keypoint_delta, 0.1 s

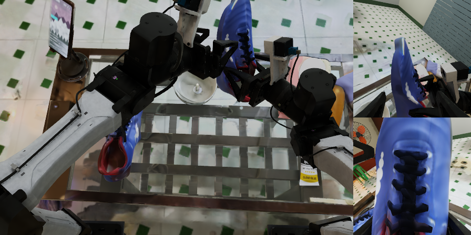R 109 664 370, -66 17 73, 73 35 58, 81. L 53 570 374, 73 37 58, 68 -35 -64, 74. Camera 869, -5 94 35, 100 5 0

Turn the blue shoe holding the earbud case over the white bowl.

R501501501529517523471488475 L502501502499500500499500500
